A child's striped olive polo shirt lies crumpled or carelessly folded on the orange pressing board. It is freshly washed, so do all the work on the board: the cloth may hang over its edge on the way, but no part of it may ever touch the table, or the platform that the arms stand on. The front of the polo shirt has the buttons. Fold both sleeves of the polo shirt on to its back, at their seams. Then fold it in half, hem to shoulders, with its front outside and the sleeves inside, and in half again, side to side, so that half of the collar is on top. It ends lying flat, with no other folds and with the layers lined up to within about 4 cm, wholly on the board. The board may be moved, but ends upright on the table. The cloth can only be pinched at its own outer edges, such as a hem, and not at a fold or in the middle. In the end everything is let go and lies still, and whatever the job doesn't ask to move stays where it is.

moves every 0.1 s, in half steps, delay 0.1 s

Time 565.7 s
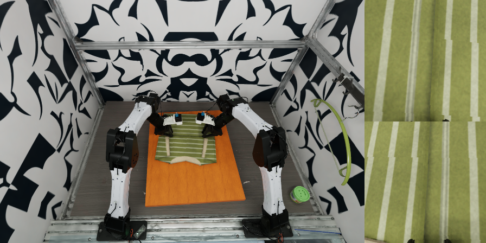C552 R528697383438577489499513599025 L489697384556583493499492400025

R494514498499500498492 L499516504501500502492
R495512496499500498479 L500516500499500502478
R497514497497500497482 L498516499498500501482
R497512497497500497489 L498516499498500501489
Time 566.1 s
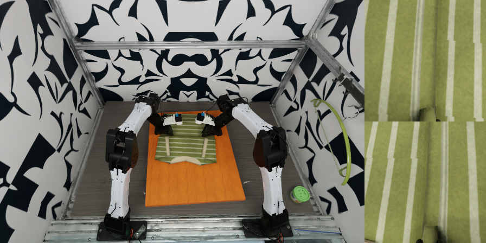C552 R528697383437577489499513599012 L489697385556582495499494400012

R497512497497500497489 L499514498498500501489
R496512499499500498489 L499514498498500501489
R496510499 L498514499
R498512499 L499514498
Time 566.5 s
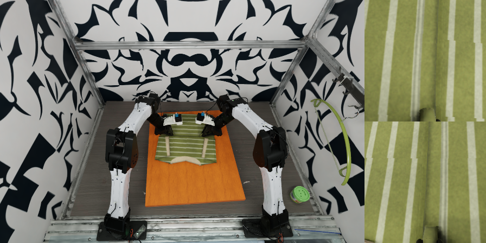C552 R528697383437577489499513599012 L489697385556582495499494400012

R499512498 L499512498
R501510498 L499512498
R501510498 L499512498
R501510498 L499512498
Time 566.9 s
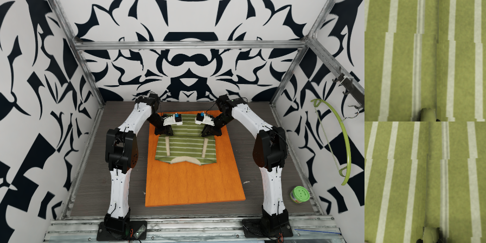C552 R527697383437577489499513599012 L489697385557582495499494400012

R501510498 L497512497
R502510499 L499512498
R502510499 L499510498
R502508499 L499510498
R502508499 L497512497
R502508499 L497510497
R502508499 L499510498
R502508499 L499510498
R502508499 L499510498
R502508499 L497510497
R502508499 L497510497
R502508499 L497510497
R503484505515502498490 L496486505512500503490
R504460514530502496490 L496462513524502503490
R507438521547502496490 L496438522537502502490
R506414531557502497490 L496416530548502501490
R510390544564502501490 L499392541556502499490
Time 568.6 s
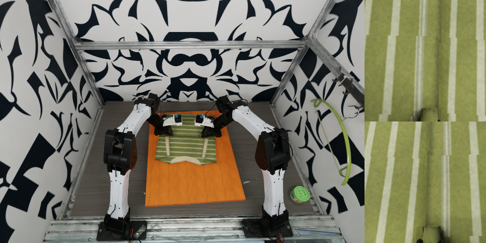C552 R527697382441581497499502600012 L488697385555584500500501400012

R509368558569502505490 L504370551564504495490
R508354575571502505490 L508358569564504493490
R510352584569502505490 L510358577564504493490
R510346592565500504490 L511352588562506492490
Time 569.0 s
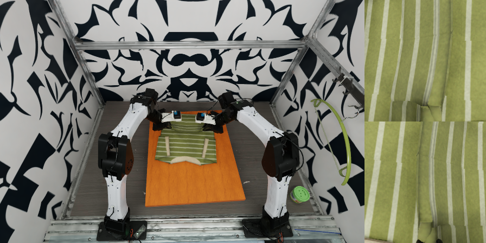C552 R528686389442580517500478598012 L487684392555582519499523403012

R508366575554500507490 L508380567550504493490
R513366574552500506490 L507382566547504494490
R516376563547500503490 L505392557543504495490
R519354566551500502490 L504372561547504496490
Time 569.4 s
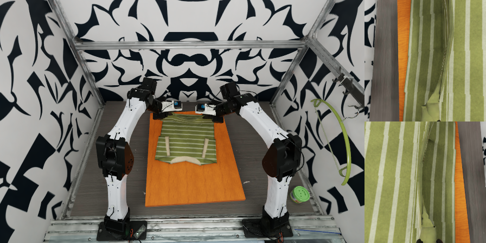C552 R527674397441575532499460592012 L489671401556576533498541409012

R520346539547502503490 L502362532545506496490
R521354508541502503490 L497364503538504496490
R519380470527502501490 L493388467524504496490
R518382443522502502490 L489392441518504497490
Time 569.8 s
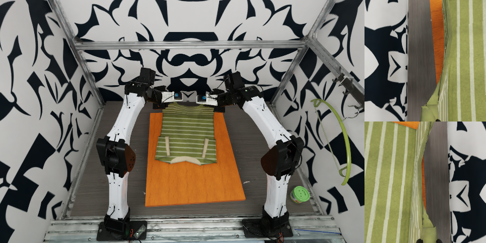C552 R528660403443569544499446584012 L489659406557570544497555416012

R515386430517502505490 L492398425514504496490
R509402422510500507490 L492410417509504496490
R510432428502502509490 L495436420503502497490
R509458432493504509490 L498458427497502497490
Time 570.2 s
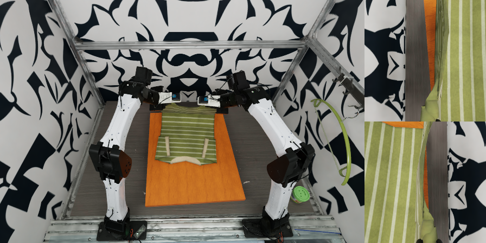C552 R528652392442569544498445584012 L487652396557570543497554416012

R508470434492504508490 L501472430495502496490
R506464435493504509490 L503472430495502496490
R507462438499504510490 L503472430497500495490
R506462441503504511490 L504472435502500494490
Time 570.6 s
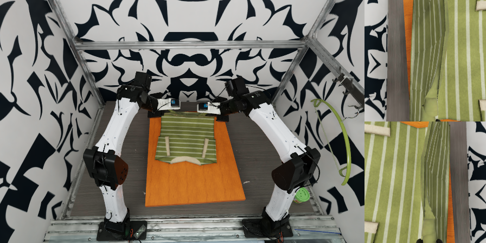C552 R528658383444575536498455589012 L486656386556575535495545411012

R505468445507504512490 L503476438506500493490
R500468456511504513490 L504478447510500493490
R498470462513504512490 L506478456513500491490
R497468466515504513490 L509478461515500492490
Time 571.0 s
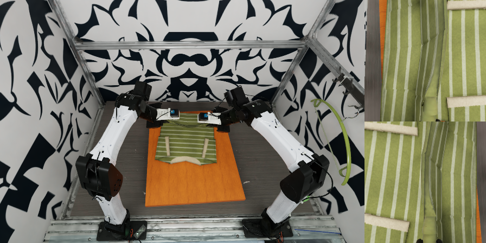C552 R529663373445577531497461592012 L485662377555578529495538408012

R496470468515504514490 L510478463515500492490
R498470470515504514490 L508480463515500492490
R497472474517504515490 L509482467517500490490
R494474478517504515490 L509486469517500490490
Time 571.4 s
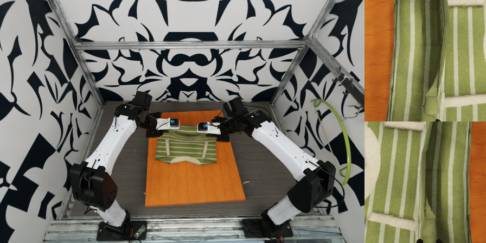C552 R528670364445578528497464593012 L485669367555579527495535406012

R493478479517504515490 L509488474517500490490
R493480481517504515490 L510490478517500490490
R492482483517504515490 L512492480517500490490
R492482483517504515490 L512492478517500490490
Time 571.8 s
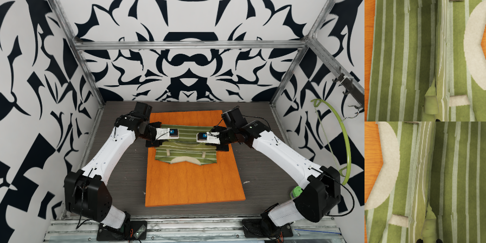C552 R528678357445579527497466594012 L485676360555580525495533406012

R490482485517504515490 L512492480517500490490
R492492483513506514490 L512494480517500492490
R497508481503506511490 L508510477506500493490
R499516483497506510490 L508520477499498496490
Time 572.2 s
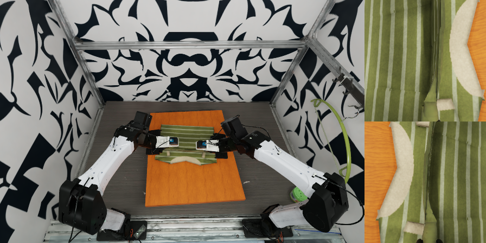C552 R527684351444578527497466594012 L485682354555579525495534406012

R494504492497506512490 L511514484497498495490
R487494494496506515490 L512508487496498493490
R484496491493504517490 L514506487494500492490
R481502486491502518490 L513512483492500492490
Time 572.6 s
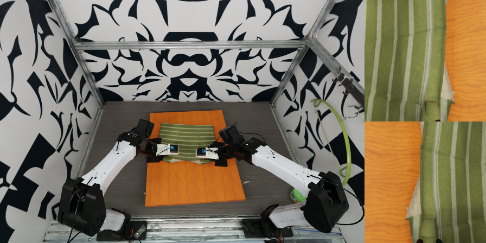C552 R528692347446581522500474597012 L484690350553582519496525403012

R479500478491502518490 L515508475492500492490
R478494473493500517490 L515506467494502490490
R478478469500500516490 L518490466501502488490
R479464471505500518490 L518474466506502487490
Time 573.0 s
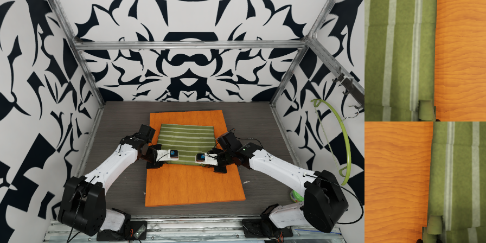C552 R527698341445582515500481598012 L484698343552585512496516401012

R487464472506502514490 L516464471510500488490
R492464485507504512490 L515464483510500488490
R491464493507504512490 L513466489509500490490
R492464498507504510490 L513468491509500490490
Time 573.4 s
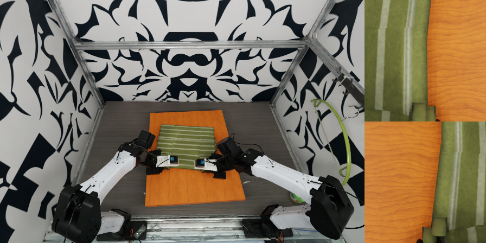C552 R526698335443581514499482598012 L484697338553584512496516401012

R493466496507504510490 L513468489509502490490
R493466494507504510490 L511468489509500490490
R495466495507504510490 L511466491511500491490
R495466495507504510490 L511468491511500491490
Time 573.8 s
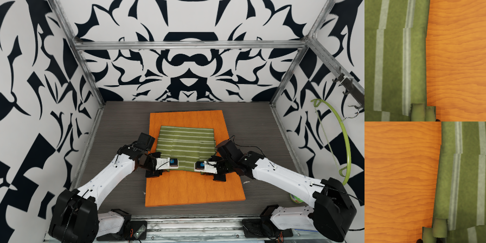C552 R526698332443581514500483598012 L484698335553584512496516401012

R496466499508504508490 L512468495510502493490
R495466505508504508523 L512468501508500492523
R495466509508504508523 L511468505508500492523
R497466512507504510518 L510468507508500492518
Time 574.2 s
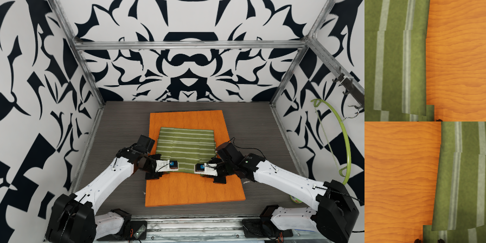C552 R526698331443581514500482598032 L484697334554584512496516401033

R495464511507504510500 L510470507508500492500
R495464511507502510500 L510470507510502493500
R493466510507502510500 L510470507510502493500
R493472510506502508500 L510472507508502492500
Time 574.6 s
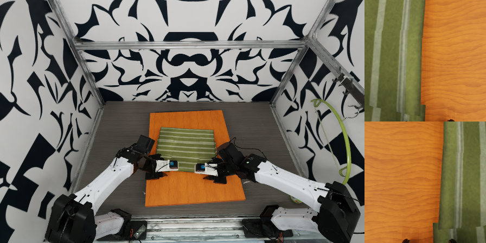C552 R526697331442580516501481598033 L484697334554583512496517402033

R493480509504500507500 L509476507506502493500
R493484509503500505500 L509482507505500495500
R492486508503500505500 L509484507
R492488506 L507488504
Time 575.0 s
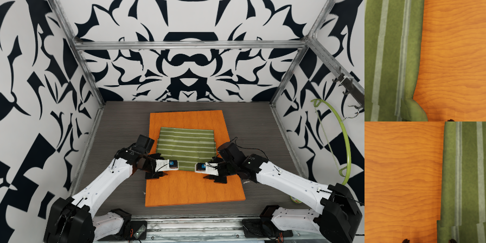C552 R525695331441579517502480598033 L485695334555582515496520402033

R495492503 L505492505
R498496501 L503496503
hold
hold
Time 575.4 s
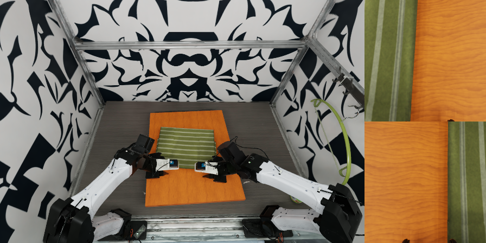C552 R525695332440578518502479598033 L486694335556581515497521402033

hold
hold
hold
hold
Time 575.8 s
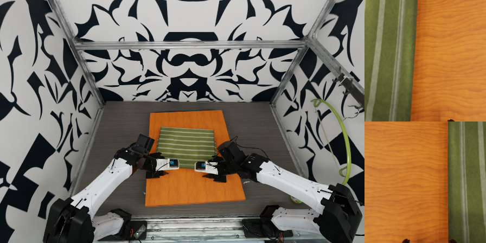C552 R525694332440578517502479598033 L486694335556581516497521402033

hold
R509488498 L492470498
R516478496 L487442496
R523468492 L479418492
R520480489 L479444486
R528486487496496493500 L485464487489492503500
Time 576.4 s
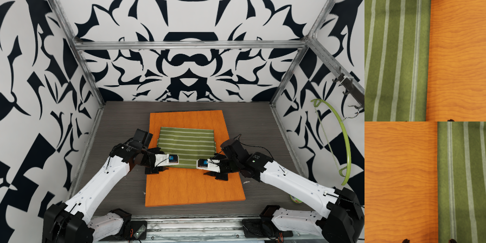C552 R526688333437575521505477597033 L486681337559578520498526404033

R539490486494496490500 L494476492482486503500
R550488491497496487500 L519488516482470499500
R554486494497496487500 L536504535482458497500
R555492495498496485500 L552530546480448498500
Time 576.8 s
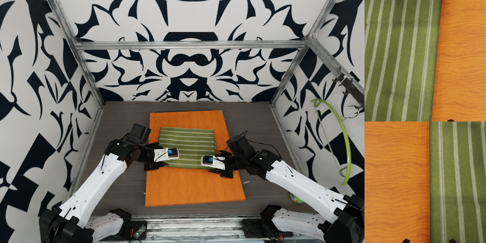C552 R532683334439576522506476597033 L489676337559578520506521402033

R557498495496496484500 L555534563484440498500
R558500491494494484500 L556532574487434496500
R558498493496494484500 L556530582489432495500
R554496492496492484500 L556526584491430493496
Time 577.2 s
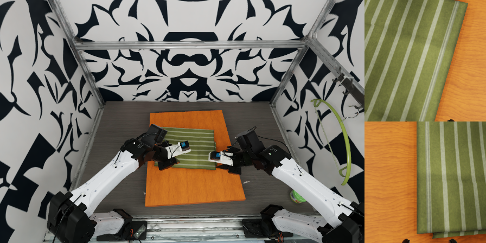C552 R540680337443579524508475597033 L500681343555579526529510405033

R555496490496492484500 L556520588495430495500
R555496490494492484500 L558514589498430493500
R555498490494492486500 L558512589498430493500
R553500488494492486500 L556512588498430493500
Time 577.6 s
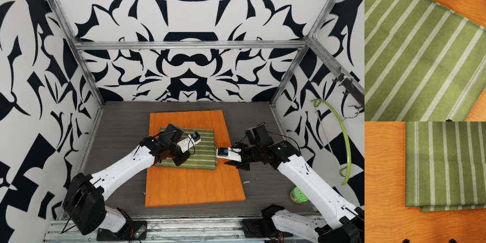C552 R549676340447581527508473596033 L511684352549579536555504416030

R549504487492492485500 L553510585496430493500
R548506484492492485500 L552508583496430493500
R547506486491492487500 L550508582495432495500
R547508486489492487500 L548510580495432496500
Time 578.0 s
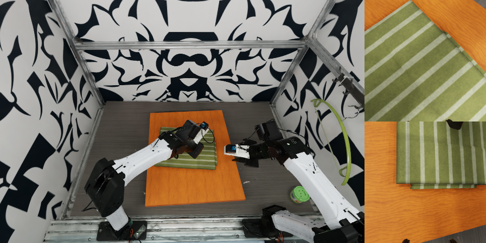C552 R557673341452582529508471595033 L523683363542578545576496435030

R547506486489492487500 L543516576492432498500
R546506486489492487500 L538522571489432501500
R546506486489492489500 L533528567489432503500
R546506486489492489500 L528534562488436505500
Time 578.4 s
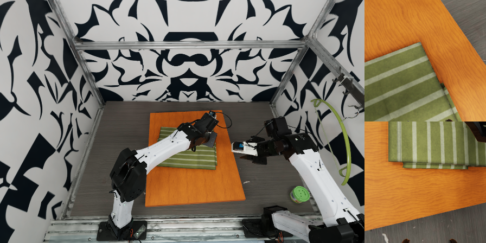C552 R565671343456584531508469595033 L536681374535577553590488459030

R544508485488492490500 L517540552488440507500
R532510482488492490500 L500544537489452511500
R530512481488492492500 L485550525492464514500
R530512483488492492500 L475554516493474517500
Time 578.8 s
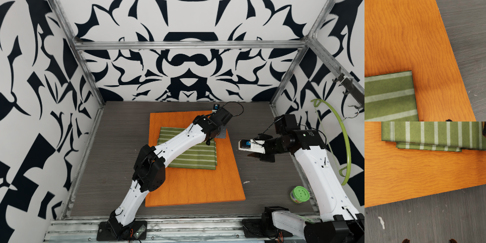C552 R571669344459586531507468595033 L543682381527579555596482480030

R531514486488494492500 L477554516495480517500
R525514484487492494500 L483550518498484516500
R519514483487492494500 L483548518500486516500
R517514482489494495500 L481546517500486516500
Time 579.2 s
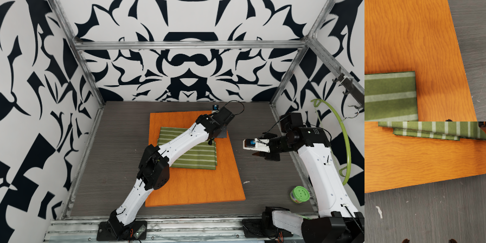C552 R576669345462587532507468595033 L543685382523581554597482486030

R515514483488494497500 L483542518502488515500
R515514483488494497500 L483542518502488515500
R515514483488494497500 L483542518502488515500
R507516483487494496500 L483540516502490515500
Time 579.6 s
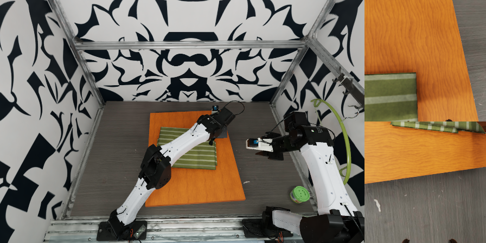C552 R579668346464587533506467594033 L544687383522581555598481488030

R501516482486494498500 L481538516502492515500
R499518481486494498500 L480534513502492515500
R499518481486494498500 L480532513502492515500
R499518481486494498500 L480534513502492515500
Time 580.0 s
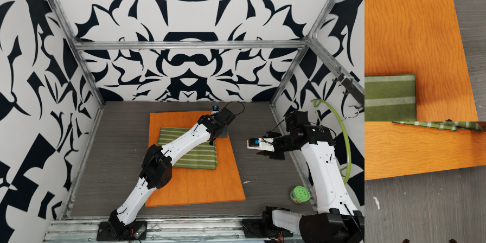C552 R580668346464587532505467594033 L544687384522581555598481489030

R499518481488496499500 L480534513501494517500
R500514485490496499500 L481532509500494515500
R499510487492498500500 L484520506501496511500
R500508492 L488504505502498507500
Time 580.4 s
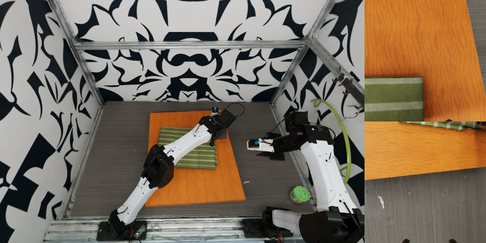C552 R580669344463589528504471596033 L542692385515582555599487491030

R499506496 L493496504
R501504498 L496498501
hold
hold
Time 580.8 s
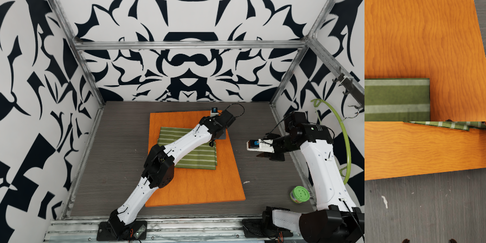C552 R579670344463589527503472596033 L542692385514582556599489492030

hold
L503510503
L505518505499500498500
L506526508
L509524507
L509524507
L509528507
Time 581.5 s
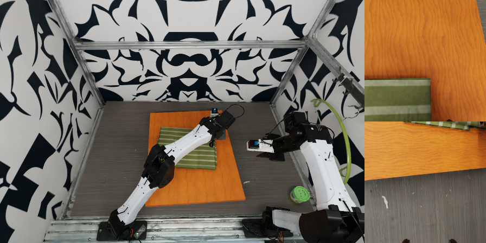C552 R579670344463589527503473596033 L542693385514581556599489492030

L507530504
L507530504
L507528504
L507524504
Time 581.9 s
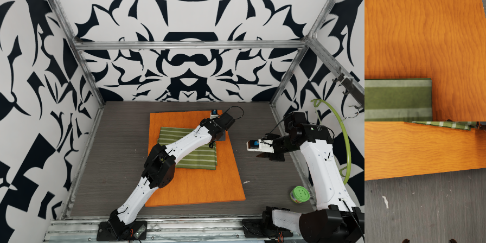C552 R579670344463589527503473596033 L542696385513582556599489492030

L505518504499502498489
L502520499496502499489
L499520496496502501475
L501520496494502498480
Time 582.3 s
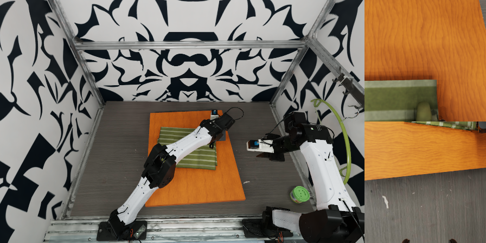C552 R580670344463589526503473596033 L542696386514580558599489492012

L504518495494502498489
L504518495494502498489
L502516494494502498489
L500516494494502498490
